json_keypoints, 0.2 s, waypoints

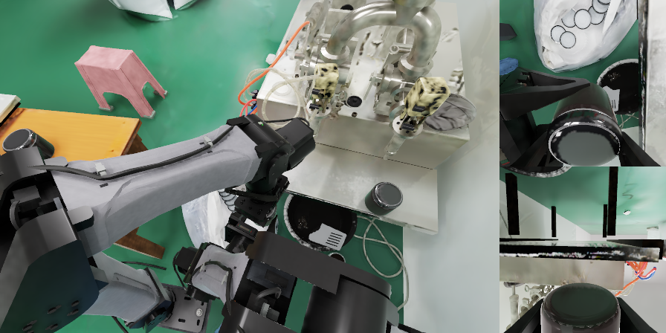R 222 41 28, 89 -30 -33, 32 95 -1, 62. L 227 38 77, 0 0 -100, 92 -39 -1, 62. Camera 51 -1 582, 47 15 -87, 16 -98 -8
{"right": {"points": [114.8, 77.2, 67.7, 209.0, 2.1, 28.1, 234.9, 79.9, 27.0]}, "left": {"points": [227.3, 37.2, 197.2, 264.6, 21.6, 77.0, 189.0, 54.0, 77.5]}}

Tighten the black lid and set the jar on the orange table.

{"right": {"points": [114.9, 77.4, 67.8, 211.6, 9.9, 28.2, 232.4, 72.5, 27.2]}, "left": {"points": [227.3, 37.0, 195.7, 256.5, 22.9, 75.5, 197.1, 52.6, 76.0]}}
